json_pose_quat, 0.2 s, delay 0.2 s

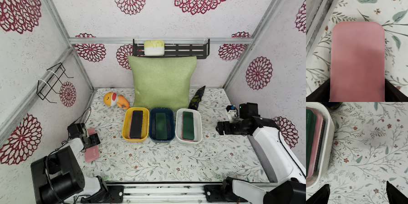R 281 -346 152, 41 1 -91, 1 -100 -1, 85. L 267 450 15, 40 19 -90, 40 -92 -2, 76. Camera -57 58 793, 64 0 -77, -1 -100 0
{"right": {"position": [0.281, -0.346, 0.152], "rotation": [0.005, -0.977, -0.005, -0.212], "gripper": 0.085}, "left": {"position": [0.267, 0.450, 0.015], "rotation": [0.054, -0.953, -0.198, -0.222], "gripper": 0.076}}

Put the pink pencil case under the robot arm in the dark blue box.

{"right": {"gripper": 0.086}, "left": {"position": [0.253, 0.440, 0.033], "rotation": [0.040, -0.961, -0.201, -0.184], "gripper": 0.065}}
